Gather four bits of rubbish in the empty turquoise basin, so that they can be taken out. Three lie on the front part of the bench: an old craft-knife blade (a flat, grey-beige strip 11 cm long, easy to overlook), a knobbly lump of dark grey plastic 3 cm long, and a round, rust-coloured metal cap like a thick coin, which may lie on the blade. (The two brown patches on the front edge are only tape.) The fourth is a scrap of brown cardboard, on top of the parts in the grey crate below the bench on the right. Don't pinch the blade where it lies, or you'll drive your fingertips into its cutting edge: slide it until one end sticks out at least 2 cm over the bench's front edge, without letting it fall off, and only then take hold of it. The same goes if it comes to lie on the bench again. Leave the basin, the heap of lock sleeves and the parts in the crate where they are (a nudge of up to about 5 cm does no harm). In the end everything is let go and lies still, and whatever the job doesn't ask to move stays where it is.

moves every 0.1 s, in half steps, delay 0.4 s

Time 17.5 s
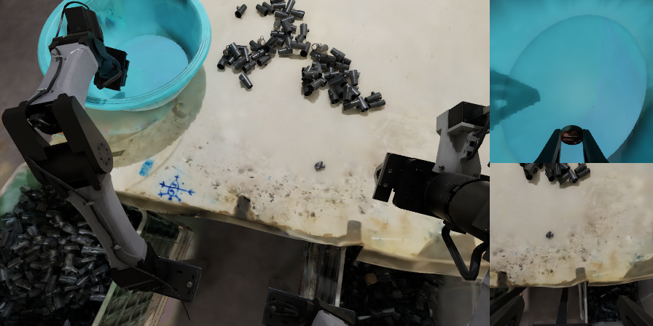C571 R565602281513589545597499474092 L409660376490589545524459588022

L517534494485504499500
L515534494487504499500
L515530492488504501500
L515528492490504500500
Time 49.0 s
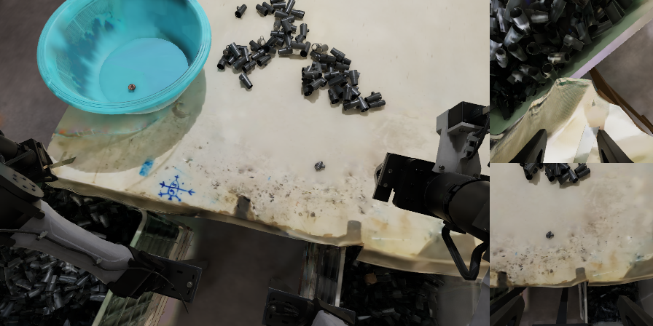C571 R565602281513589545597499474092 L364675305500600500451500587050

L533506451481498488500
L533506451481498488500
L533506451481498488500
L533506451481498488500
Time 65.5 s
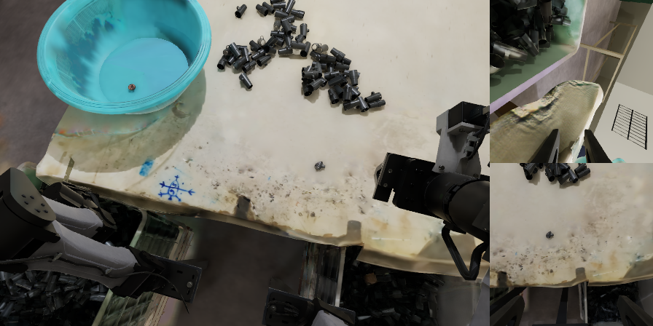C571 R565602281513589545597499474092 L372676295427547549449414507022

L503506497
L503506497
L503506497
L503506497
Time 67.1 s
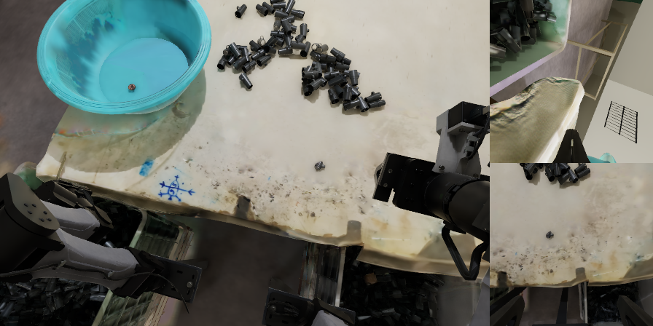C571 R565602281513589545597499474092 L369670296425541551453412503000

L502462565479520480500
L512458559478520479500
L522446550476520477500
L529438544476518479500
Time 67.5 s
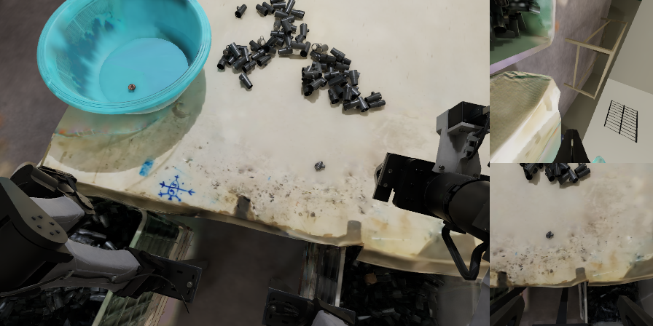C571 R565602281513589545597499474092 L361662304426543552453412505000

L541428533476520479500
L549424523476518479500
L560418508476518477500
L568412502476518477500
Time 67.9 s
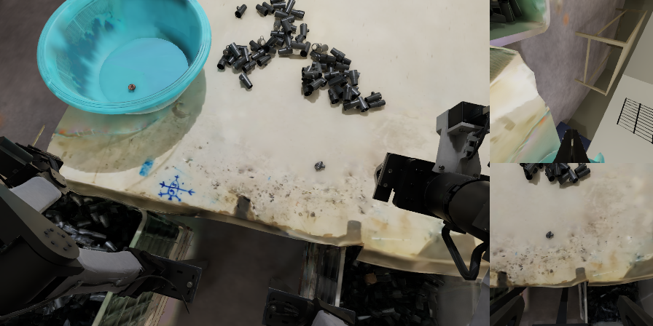C571 R565602281513589545597499474092 L360653314434553554446417515000

L579408487476520479500
L589408476476520479500
L587426469479518480500
L579438468481514482500
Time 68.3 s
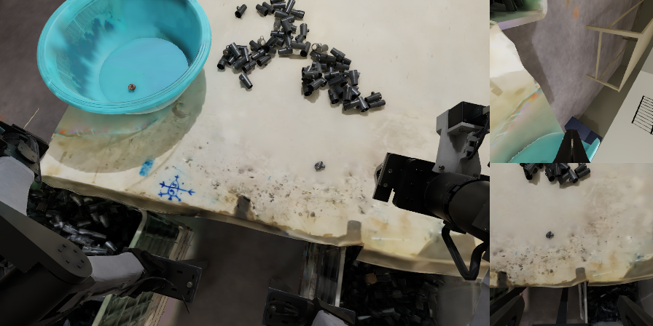C571 R565602281513589545597499474092 L363640318443562553441424526000

L560468475485510487500
L542486486489508490500
L529494493495506495500
L520488499500506498500
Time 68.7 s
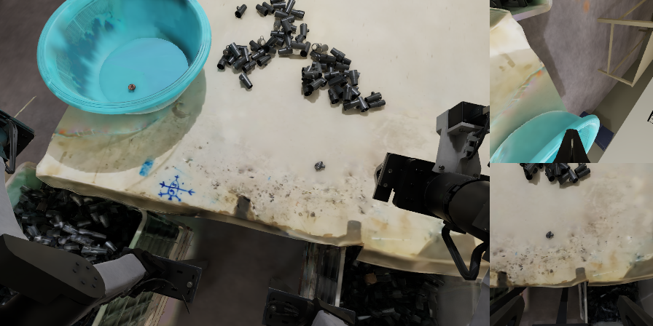C571 R565602281513589545597499474092 L372624316451570552438431536000

L515482504
L514480505503506503500
L510478506503504503500
L505480505
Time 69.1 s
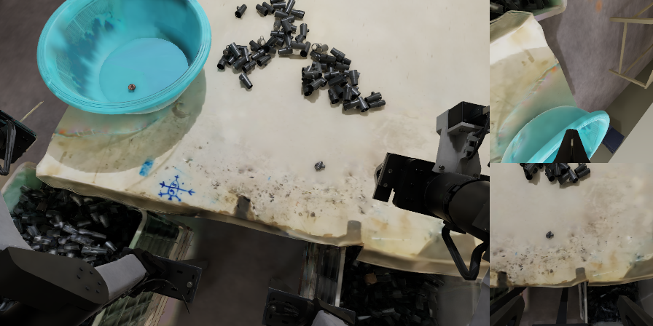C571 R565602281513589545597499474092 L377624313457576548434437541000

L501486504
L500496502
hold
hold
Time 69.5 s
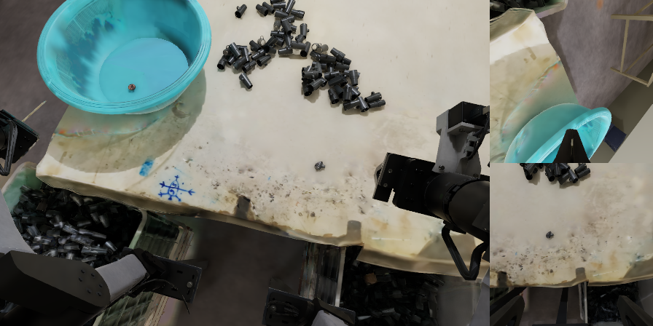C571 R565602281513589545597499474092 L378623314458576549435437543000

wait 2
L503498530500506502500
L508496560502512501500
L507498564500514502500
L506514575498514500500
L509524578498516500500
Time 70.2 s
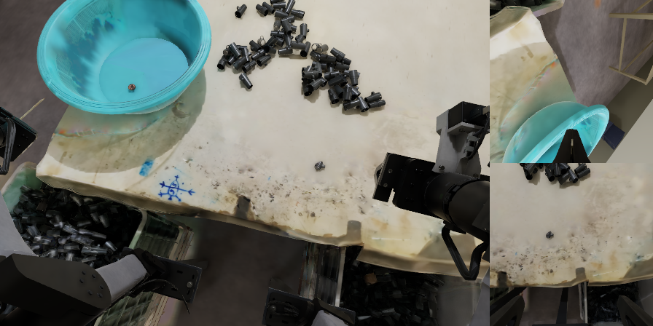C571 R565602281513589545597499474092 L379621314458575550436436543001

L512520592500518502500
L506514575503514503500
L507510579505512505500
L510510584505514505500
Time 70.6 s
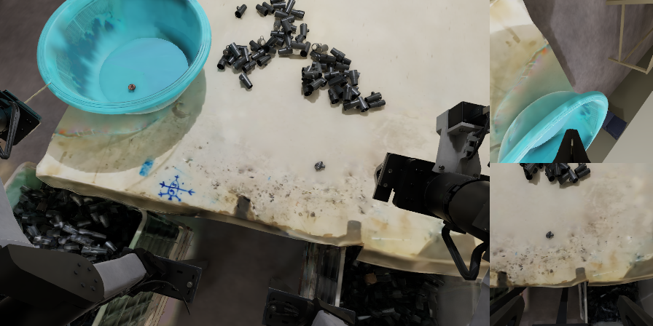C571 R565602281513589545597499474092 L382619324461574555441434547001

L516512599505516505500
L507514581505512505500
L511518578505512505500
L516518581505512505500
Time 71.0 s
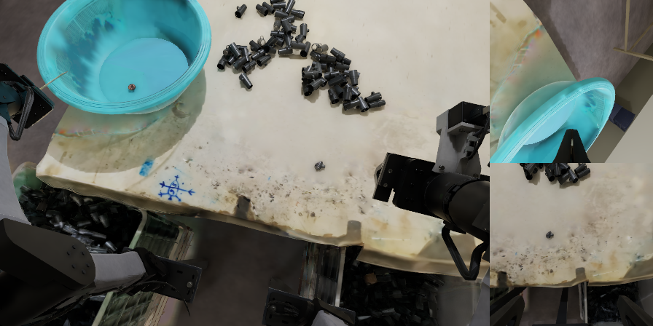C571 R565602281513589545597499474092 L386620334466574557445435552001

L526516597507516504500
L517518580507512504500
L518522576505512505500
L523524579505512505500
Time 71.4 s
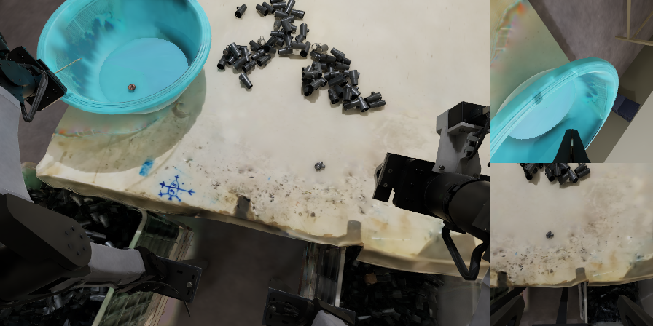C571 R565602281513589545597499474092 L391620345470574561450434556001

L533524593507516504500
L525526576507512504500
L522534573505512503500
L523540577504512501500
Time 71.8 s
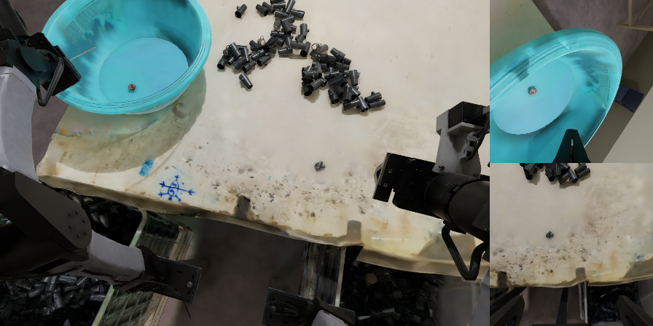C571 R565602281513589545597499474092 L396621355474572564455432559001

L532546589504514501500
L528544573504512501500
L527556568502512500500
L521562569501512498500
